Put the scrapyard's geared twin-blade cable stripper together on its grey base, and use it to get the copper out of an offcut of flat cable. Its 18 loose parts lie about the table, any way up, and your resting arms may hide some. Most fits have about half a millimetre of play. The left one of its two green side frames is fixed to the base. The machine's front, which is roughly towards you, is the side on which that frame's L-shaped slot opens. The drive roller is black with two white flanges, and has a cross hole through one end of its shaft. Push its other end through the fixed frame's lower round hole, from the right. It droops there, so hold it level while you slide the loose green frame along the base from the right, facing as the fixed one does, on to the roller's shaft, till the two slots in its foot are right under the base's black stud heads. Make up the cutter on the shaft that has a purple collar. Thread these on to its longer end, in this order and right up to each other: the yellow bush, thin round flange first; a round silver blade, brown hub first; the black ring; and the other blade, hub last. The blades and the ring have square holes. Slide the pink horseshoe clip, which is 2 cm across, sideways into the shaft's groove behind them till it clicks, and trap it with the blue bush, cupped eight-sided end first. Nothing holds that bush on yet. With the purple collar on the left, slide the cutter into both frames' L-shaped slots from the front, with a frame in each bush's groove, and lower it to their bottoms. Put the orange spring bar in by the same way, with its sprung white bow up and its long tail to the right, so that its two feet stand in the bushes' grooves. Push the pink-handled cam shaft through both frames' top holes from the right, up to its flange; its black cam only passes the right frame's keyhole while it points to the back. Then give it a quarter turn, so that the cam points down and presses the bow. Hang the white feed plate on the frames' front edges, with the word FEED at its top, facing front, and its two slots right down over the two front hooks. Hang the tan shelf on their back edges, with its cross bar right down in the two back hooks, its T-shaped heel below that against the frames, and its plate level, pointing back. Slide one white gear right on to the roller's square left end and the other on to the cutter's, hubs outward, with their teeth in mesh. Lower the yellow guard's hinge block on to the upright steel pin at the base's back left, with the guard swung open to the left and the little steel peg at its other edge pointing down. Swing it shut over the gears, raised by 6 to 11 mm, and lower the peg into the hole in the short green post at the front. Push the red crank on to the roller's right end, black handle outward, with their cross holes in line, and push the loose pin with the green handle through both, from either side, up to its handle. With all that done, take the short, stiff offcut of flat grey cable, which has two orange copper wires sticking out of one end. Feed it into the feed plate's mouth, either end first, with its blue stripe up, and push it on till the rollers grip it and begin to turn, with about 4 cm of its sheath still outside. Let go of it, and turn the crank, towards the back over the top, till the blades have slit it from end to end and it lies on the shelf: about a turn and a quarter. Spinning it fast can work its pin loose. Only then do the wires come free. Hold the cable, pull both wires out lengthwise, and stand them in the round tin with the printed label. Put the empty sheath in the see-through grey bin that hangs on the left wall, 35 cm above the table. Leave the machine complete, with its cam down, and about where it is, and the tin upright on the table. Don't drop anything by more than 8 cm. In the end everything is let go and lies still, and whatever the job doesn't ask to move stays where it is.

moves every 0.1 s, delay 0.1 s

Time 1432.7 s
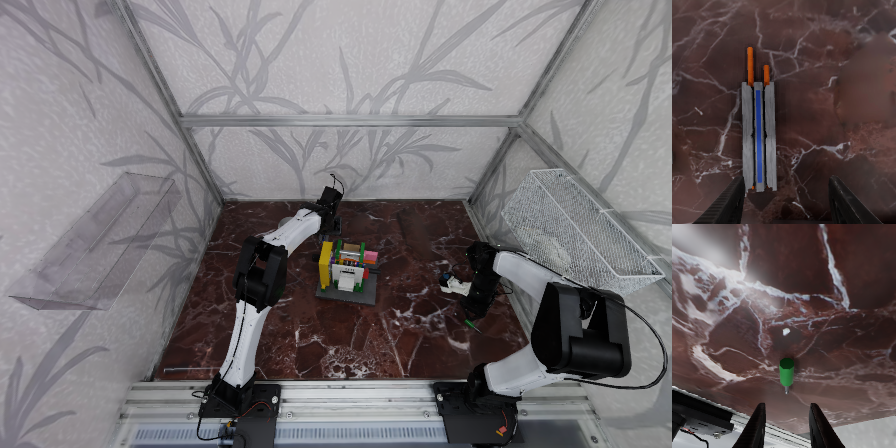C551 R610692309511596475574509567027 L499685390510587549599493492060

R502518497505500495500
R502514502506500495500
R501512505507500496500
R500510505506500496500
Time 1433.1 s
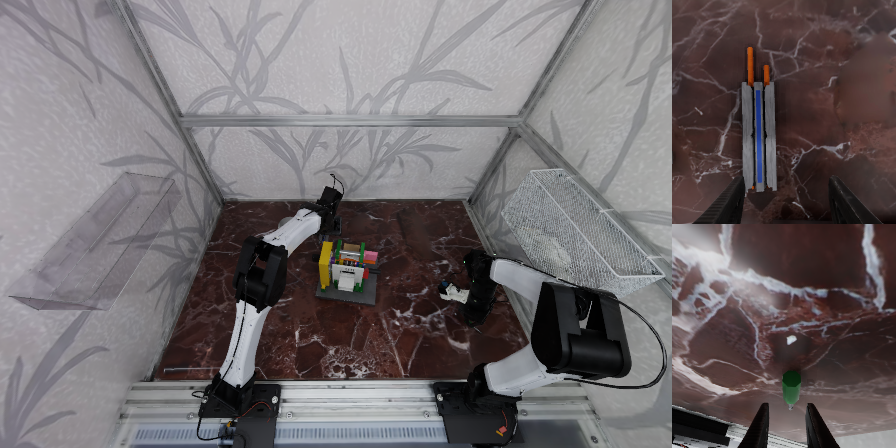C551 R611697307515596476574505567027 L499685390510587549599493492060

R500509503505500497500
R500509503505500498500
R500510501504500498500
R500507501503500499500
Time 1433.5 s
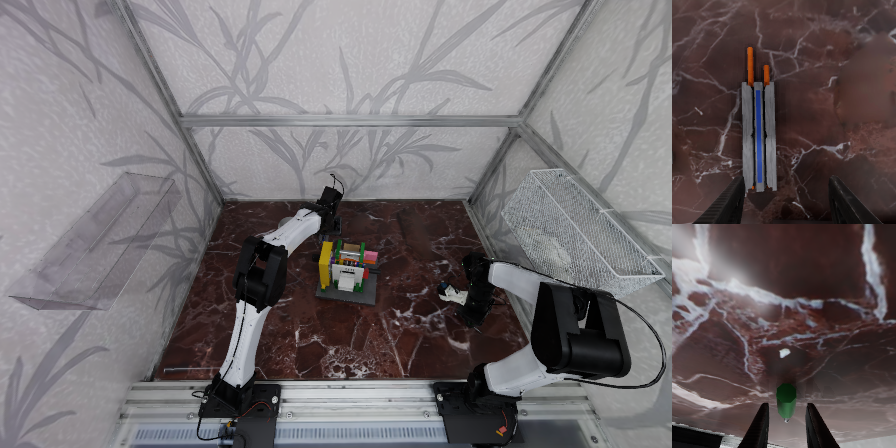C551 R611699307516596478574503567027 L499685390510587549599493492060

R500505502
R499503502
R499503501
R499503500
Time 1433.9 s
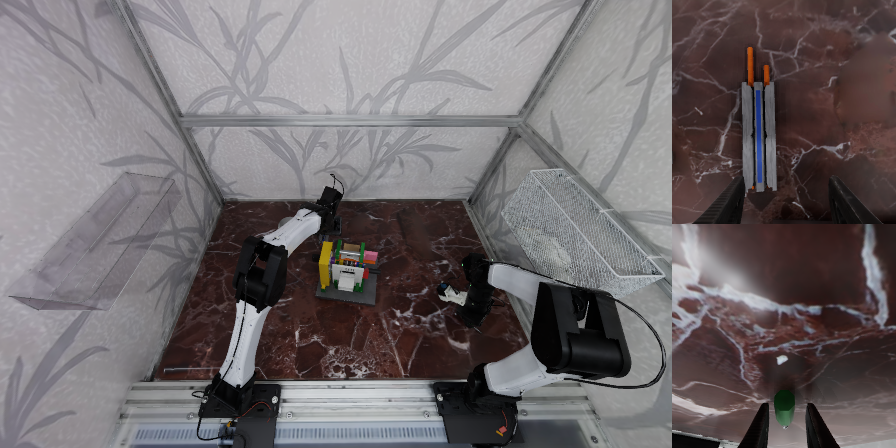C551 R611700307516596479574502567027 L499685390510587549599493492060

R499503500
R498503500
R498503500
R499502499
R499502499
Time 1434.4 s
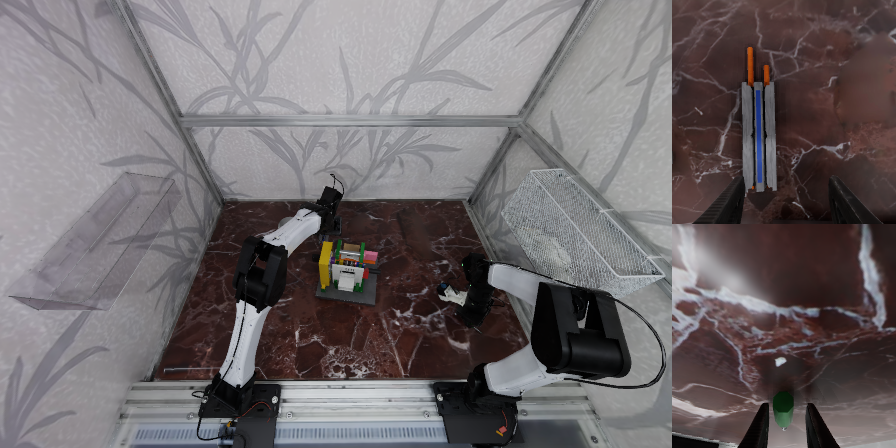C551 R612700307517597480574501567027 L499685390510587549599493492060

R499502499
R499502499
R499502499
R499502499
R499502499
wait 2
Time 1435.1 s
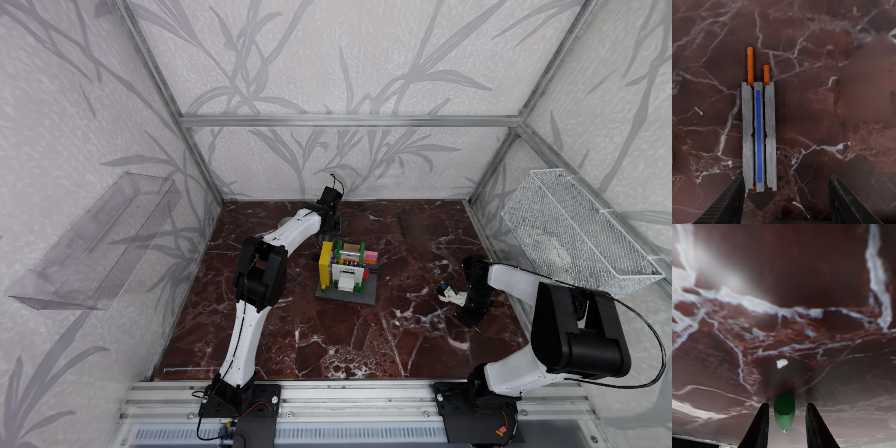C551 R611701307517597480574501567027 L499685390510587549599493492060

hold
hold
R499499500501500500479
R500499500500500500479
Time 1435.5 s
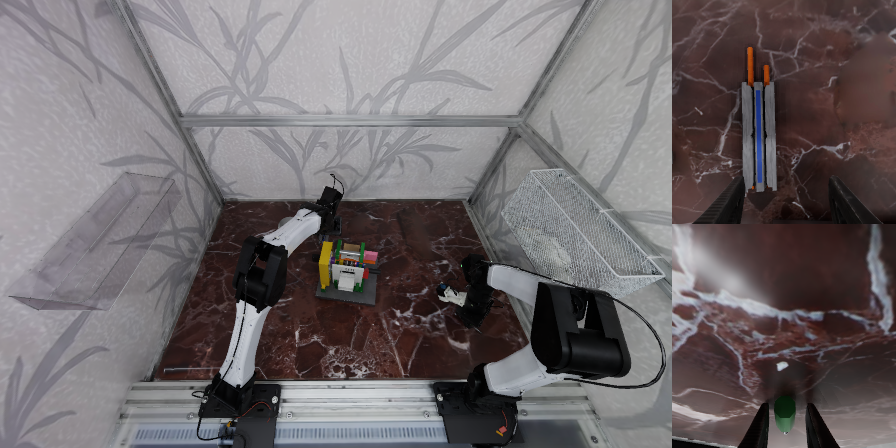C551 R611701307517597480574501567015 L499685390510587549599493492060

R500499500500500500491
R500499500500500500495
R500499501500500500495
R500499501500500500495
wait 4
R500489500
R500479500
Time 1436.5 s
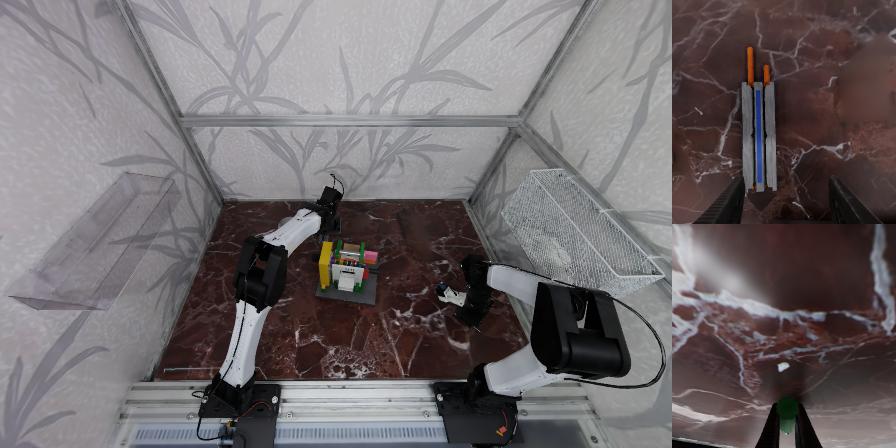C551 R611700307517596480574501567012 L499685390510587549599493492060

R500472500
R500469500
R500479497
R499488494
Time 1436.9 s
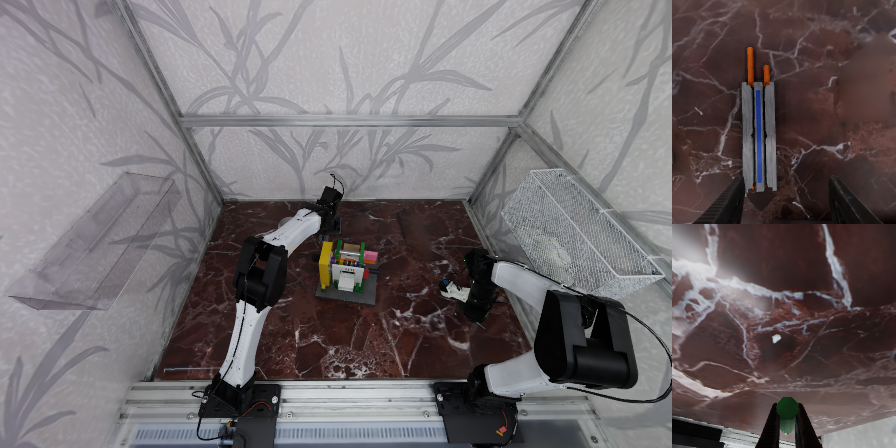C551 R611693308517597482574500567012 L499685390510587549599493492060

R499495494
R500496497
R500496498
R500496499
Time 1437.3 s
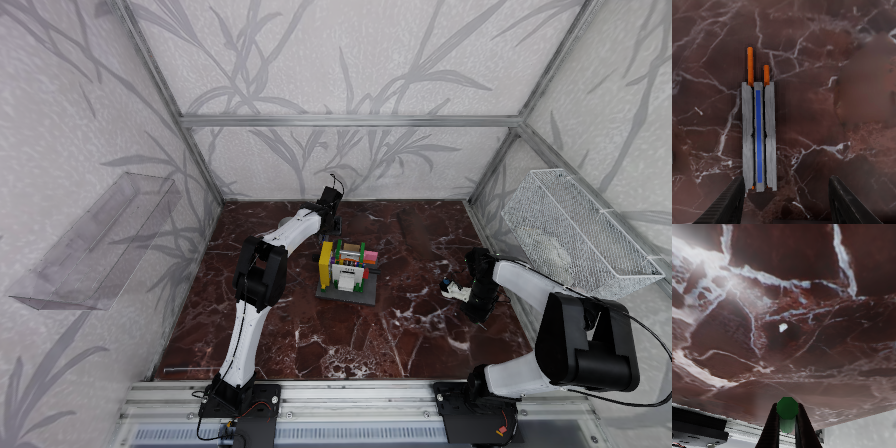C551 R611693307517596480574501567012 L499685390510587549599493492060

R500496500
R500496500
R500496500
R500496500
R500496500
R500497501
R501497501
hold
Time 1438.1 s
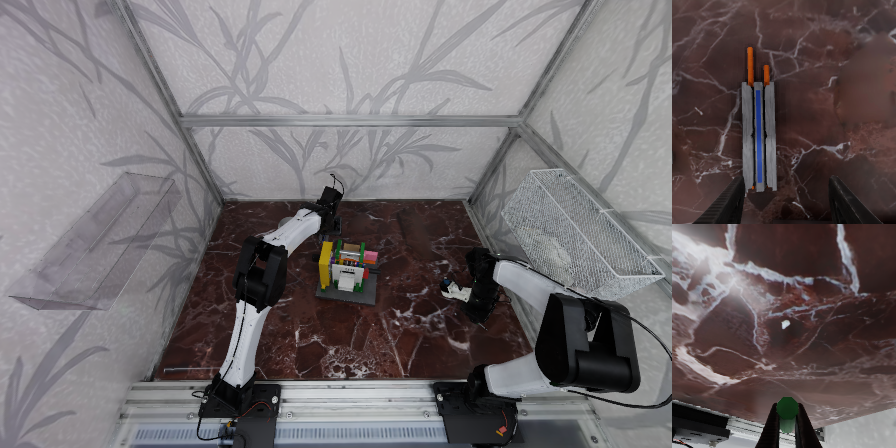C551 R611692307517596480574501567012 L499685390510587549599493492060

hold
hold
R490501516507503503490
R480503530513507507490
R465503550521510513490
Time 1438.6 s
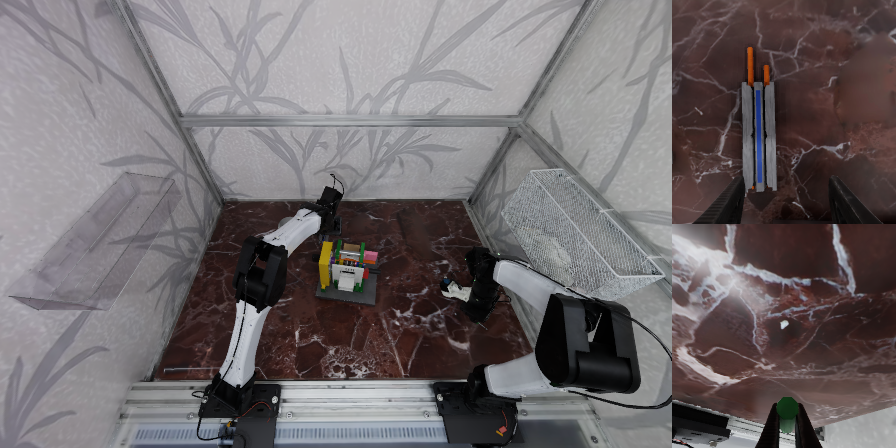C551 R610692309516597483575499566012 L499685390510587549599493492060

R453503563525513519490
R444500569526514524490
R439497570525514528490
R435492567523512531490
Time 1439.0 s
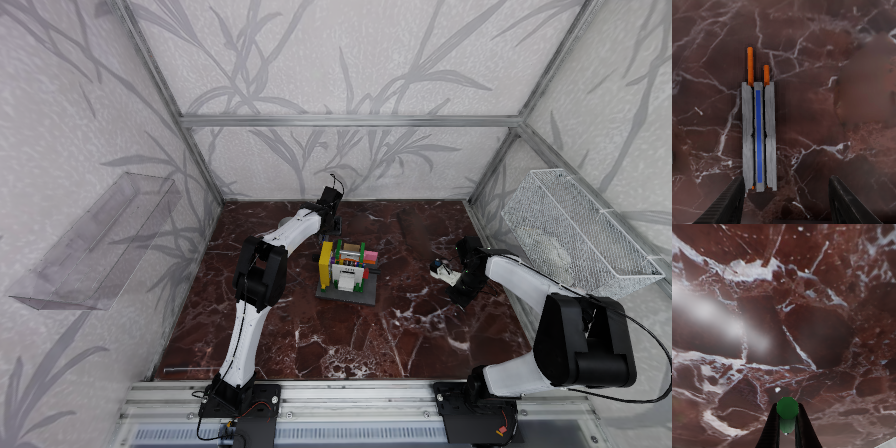C551 R596691326499600506582498558012 L499685390510587549599493492060

R432487565522511533490
R428479561520508534490
R426474557518506536490
R424467552516504537490
